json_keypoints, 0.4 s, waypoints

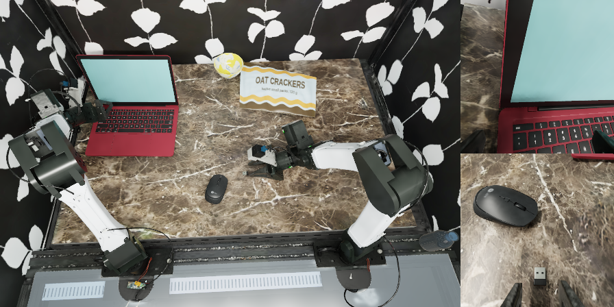R 263 -44 35, -1 83 -56, 100 0 -2, 33. L 517 484 59, 77 -32 -56, -16 -94 32, 94. Camera -97 47 858, 46 -2 -89, -4 -100 0
{"right": {"points": [263.4, -142.9, 102.6, 236.1, -43.7, 35.4, 289.4, -43.9, 34.5]}, "left": {"points": [425.0, 522.3, 125.9, 508.3, 431.1, 77.1, 526.0, 537.7, 41.1]}}

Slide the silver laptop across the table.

{"right": {"points": [263.8, -137.7, 90.4, 239.1, -38.6, 23.0, 287.2, -38.8, 22.2]}, "left": {"points": [422.1, 522.9, 110.2, 505.8, 431.5, 61.7, 522.9, 539.4, 24.8]}}
